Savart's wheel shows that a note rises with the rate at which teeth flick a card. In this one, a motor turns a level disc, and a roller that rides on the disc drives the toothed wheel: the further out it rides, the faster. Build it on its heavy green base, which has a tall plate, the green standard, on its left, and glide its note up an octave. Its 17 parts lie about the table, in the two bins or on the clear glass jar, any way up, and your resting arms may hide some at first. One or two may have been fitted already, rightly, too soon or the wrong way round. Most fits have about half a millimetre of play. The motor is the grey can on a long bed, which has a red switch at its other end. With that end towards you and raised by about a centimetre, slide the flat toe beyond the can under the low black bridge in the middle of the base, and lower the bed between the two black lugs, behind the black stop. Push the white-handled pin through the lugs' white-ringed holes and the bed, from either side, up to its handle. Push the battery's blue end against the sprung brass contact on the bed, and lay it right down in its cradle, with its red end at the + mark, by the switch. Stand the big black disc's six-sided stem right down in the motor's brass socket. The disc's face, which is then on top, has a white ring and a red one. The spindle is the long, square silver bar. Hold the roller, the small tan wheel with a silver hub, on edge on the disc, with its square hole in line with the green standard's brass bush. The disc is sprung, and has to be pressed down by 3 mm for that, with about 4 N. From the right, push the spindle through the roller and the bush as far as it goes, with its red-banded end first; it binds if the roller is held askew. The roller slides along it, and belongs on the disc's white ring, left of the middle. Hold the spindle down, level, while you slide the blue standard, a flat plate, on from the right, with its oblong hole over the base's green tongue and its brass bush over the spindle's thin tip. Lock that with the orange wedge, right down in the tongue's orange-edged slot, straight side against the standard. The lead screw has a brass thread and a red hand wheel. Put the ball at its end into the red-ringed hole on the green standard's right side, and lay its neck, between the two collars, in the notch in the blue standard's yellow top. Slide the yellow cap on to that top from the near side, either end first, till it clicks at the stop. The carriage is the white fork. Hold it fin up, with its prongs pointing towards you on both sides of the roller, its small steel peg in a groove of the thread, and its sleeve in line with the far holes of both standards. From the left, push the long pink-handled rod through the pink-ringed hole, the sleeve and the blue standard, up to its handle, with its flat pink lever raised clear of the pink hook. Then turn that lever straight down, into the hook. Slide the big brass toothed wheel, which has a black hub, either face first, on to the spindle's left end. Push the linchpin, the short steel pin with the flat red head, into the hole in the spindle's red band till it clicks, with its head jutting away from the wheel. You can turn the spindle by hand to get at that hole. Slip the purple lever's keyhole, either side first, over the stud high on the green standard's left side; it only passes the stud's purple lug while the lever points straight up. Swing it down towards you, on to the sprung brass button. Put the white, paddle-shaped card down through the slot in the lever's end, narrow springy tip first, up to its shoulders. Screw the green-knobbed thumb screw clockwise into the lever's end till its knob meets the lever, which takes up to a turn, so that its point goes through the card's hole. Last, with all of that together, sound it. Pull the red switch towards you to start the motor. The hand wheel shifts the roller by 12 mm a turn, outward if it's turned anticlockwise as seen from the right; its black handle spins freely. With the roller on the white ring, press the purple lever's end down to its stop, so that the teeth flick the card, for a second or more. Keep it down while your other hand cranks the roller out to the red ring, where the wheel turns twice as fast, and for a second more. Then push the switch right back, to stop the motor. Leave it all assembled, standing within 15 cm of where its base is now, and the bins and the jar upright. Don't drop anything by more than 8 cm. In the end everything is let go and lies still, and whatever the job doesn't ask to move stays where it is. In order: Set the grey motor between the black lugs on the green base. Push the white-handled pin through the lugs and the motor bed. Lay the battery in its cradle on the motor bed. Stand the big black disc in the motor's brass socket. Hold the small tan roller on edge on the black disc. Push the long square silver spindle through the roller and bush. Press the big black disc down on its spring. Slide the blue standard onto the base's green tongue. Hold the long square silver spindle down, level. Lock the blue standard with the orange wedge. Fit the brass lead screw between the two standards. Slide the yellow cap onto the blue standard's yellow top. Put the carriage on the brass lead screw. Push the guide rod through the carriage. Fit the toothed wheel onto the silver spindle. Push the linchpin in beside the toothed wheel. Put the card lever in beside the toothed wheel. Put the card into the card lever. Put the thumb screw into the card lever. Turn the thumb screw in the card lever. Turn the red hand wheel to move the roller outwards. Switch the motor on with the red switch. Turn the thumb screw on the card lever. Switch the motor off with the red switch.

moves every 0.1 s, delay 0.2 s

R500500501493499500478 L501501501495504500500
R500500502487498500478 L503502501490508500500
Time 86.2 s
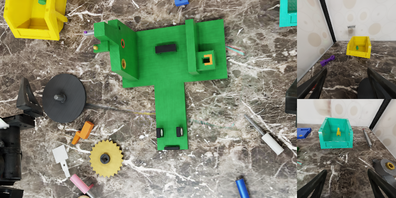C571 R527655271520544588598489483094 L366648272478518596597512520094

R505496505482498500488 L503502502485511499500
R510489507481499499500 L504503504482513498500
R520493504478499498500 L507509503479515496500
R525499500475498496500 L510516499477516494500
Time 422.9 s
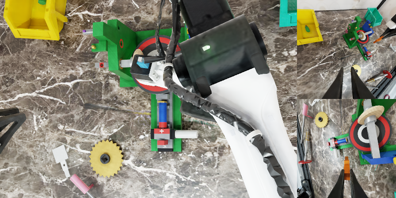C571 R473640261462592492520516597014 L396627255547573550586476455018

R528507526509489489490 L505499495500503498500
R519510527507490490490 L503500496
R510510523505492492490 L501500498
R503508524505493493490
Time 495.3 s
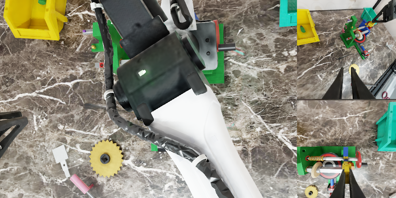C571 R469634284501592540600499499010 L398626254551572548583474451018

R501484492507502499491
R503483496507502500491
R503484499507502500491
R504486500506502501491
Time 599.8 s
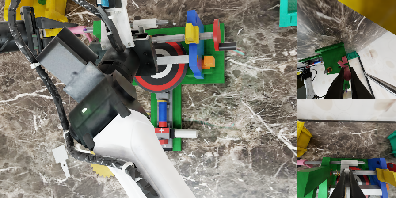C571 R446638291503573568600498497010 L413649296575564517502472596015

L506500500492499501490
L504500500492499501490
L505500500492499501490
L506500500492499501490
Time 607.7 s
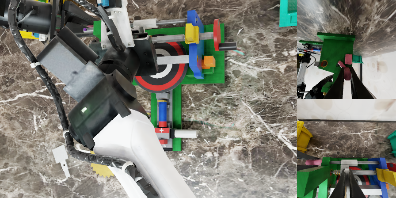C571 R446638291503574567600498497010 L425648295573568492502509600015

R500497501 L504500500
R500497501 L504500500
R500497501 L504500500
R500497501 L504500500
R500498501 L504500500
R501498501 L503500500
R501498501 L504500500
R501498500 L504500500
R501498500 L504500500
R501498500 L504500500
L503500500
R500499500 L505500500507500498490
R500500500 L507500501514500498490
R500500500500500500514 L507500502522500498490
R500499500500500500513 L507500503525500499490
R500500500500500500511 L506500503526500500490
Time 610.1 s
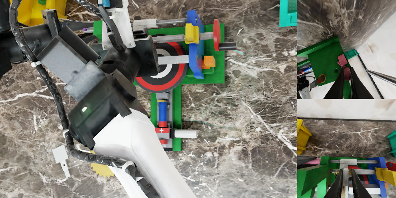C571 R446638291503574567600497498022 L426649296575558530501453588015

L504499502527500502490
R501501498 L504499501520499502490
R501501498 L504499501513499502490
R501502498 L504500501508499502490
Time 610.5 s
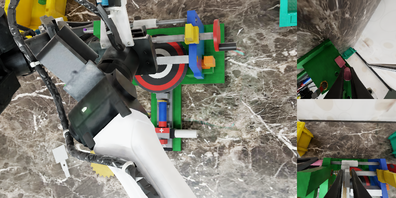C571 R446638291502574568600499498022 L426649296576548544501431573015

R501501498 L504500500505499502490
R501501498 L504500500505499502490
R501501498 L504500500504499502490
L504500500504499502490
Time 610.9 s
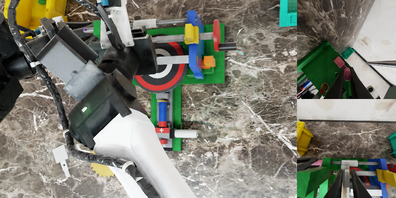C571 R446638291502574568600498498022 L426649297576547545501430571015

L504500500504499502490
L504500500504499502490
L504500500504499502490
L504500500504499502490
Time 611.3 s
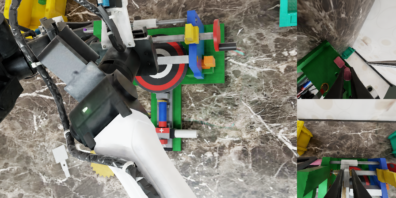C571 R446638291503574567600498498022 L426649297576547545501430571015

L504500500505499502490
L504500500504499502490
L504500500504499502490
L504500500504499502490
L504500500504499502490
L504500500504499502490
L504500500504499502490
L502500500502500501490
L500500500500500500490
L500501500500500500522
L500501500500500500522
L499501500500500501519
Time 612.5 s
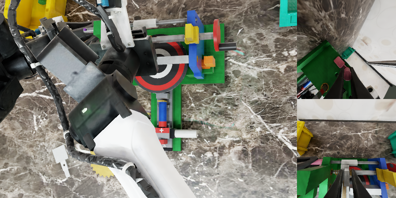C571 R446638291503574567600498498022 L426649296576546545501430571017

L490505505501496503500
L484506508501494504500
L486506507501495504500
L487506507501495504500
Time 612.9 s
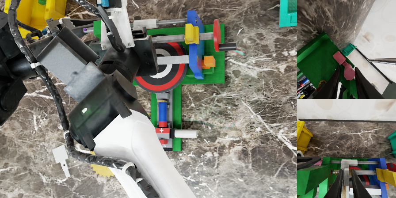C571 R446638291503574567600498498022 L430648294580544541502430572036

L488506506501496504500
L492505504501497503500
L496504501
L499504499
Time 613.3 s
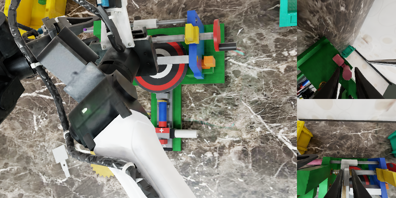C571 R446638291503574567600498498022 L427648296577546544501429571036

L500503498
L501503498
L501503498
L501502498
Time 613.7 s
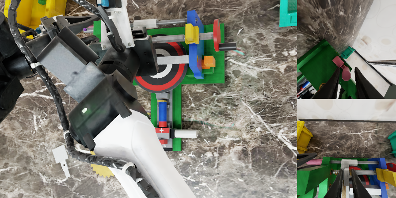C571 R446638291503574567600498498022 L426649297576546545501429570036

L501502498
L501502498
L501502498
hold
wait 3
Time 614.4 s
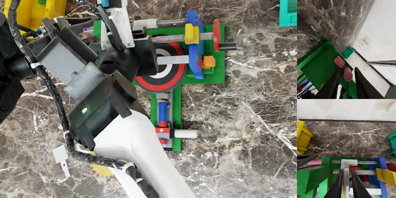C571 R446638291503574567600498498022 L426649296576547545501430571036

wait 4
R501491492 L492495495
R501481482 L485491490
R506473486 L478486485
R511466494 L474477483
R520467509 L481474481502503506500
R523468519 L491477481502506512500
R528468526 L496485478501509517500
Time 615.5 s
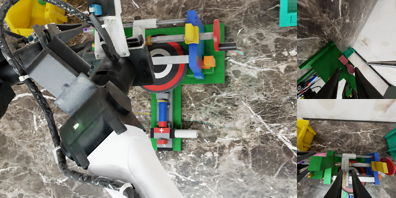C571 R446632286502574567600497500022 L420649293575548545501431572036

R528468528 L494490478500509520500
R517480519502493501500 L491495474500511521508
R505493510504485501500 L488499470499512522508
R497502501503480503500 L487502467499514522500
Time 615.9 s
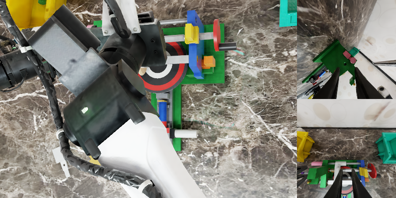C571 R456620294503572569600499496022 L417647287571559539518432571039

R492495500505478507500 L487503464499515521500
R490483498506476509500 L488502463499517520500
R492479494506475509500 L489502461498518519500
R492482487506473507500 L491502461498520518500
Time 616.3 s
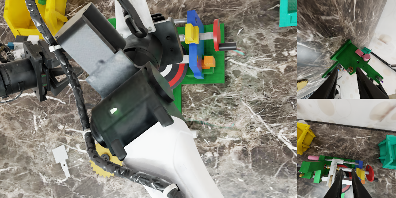C571 R457625291493574567599498512022 L413651280564571530537438570043

R492486483506472506500 L491501460498521517500
R492492480506472505500 L493500460498522515500
R492494479507471505500 L493498460498522514500
R492496477508472505500 L494497460498522514500
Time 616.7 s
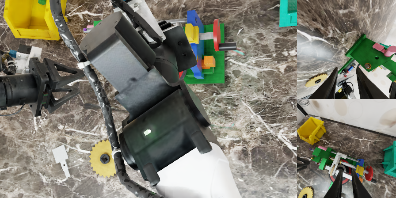C571 R458623284473572564593502536022 L410656268556582514560449562043

R492496476510472505500 L494497459497523513500
R492497474511472506500 L494497459497523513500
R492497473512472507500 L494498458496523512500
R493499471513473508500 L494497459496523512500
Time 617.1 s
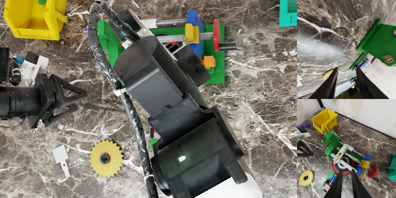C571 R459626275459570559583502555022 L409658260549587503575456549043

R493501469514473509500 L494497459496523511500
R492496480512479508500 L493497459495523511500
R491489493510486507500 L492497460495523512500
R490484504508491506500 L491497461495524512500
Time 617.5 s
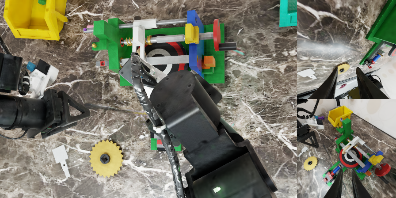C571 R460631262443564551567500574022 L408660250539592490589465530043

R493486505506494505500 L490497463495524512500
R495489504504496505500 L489496465495523512500
R496491504503497504500 L489496466495523513500
R497492503502498504500 L488496469495523514500
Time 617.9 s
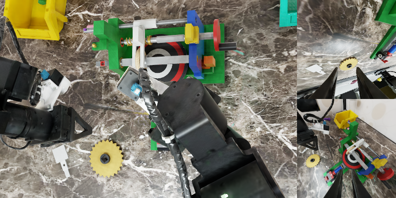C571 R458629262439560551563498578022 L407661243527594481596474509043

R497495502501498502500 L488495471495523514500
R498497501 L486495475496522515500
L486495479496522515500
L486496484497521516500
